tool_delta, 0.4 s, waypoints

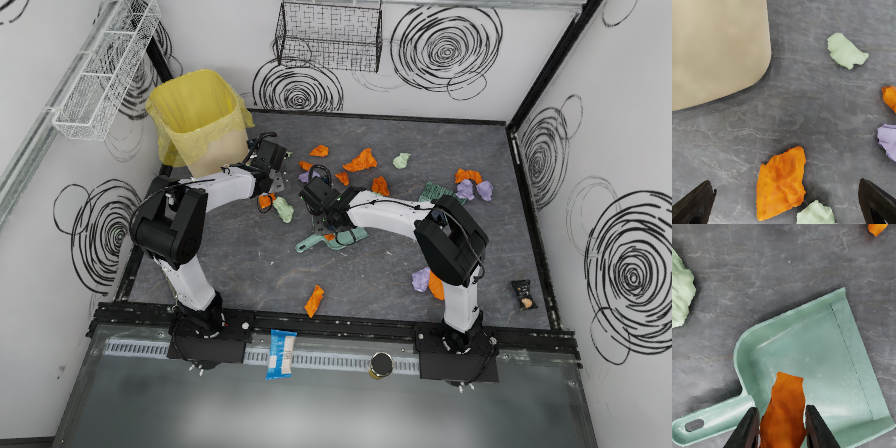R -10 876 483, -12 91 39, 97 3 22, 28. L -203 863 610, -17 80 58, 96 0 29, 92. Camera 945, 1 88 48, 100 -1 0

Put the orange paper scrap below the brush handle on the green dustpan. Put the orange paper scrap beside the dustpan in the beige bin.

R486505520497497500472 L456504549496495503501
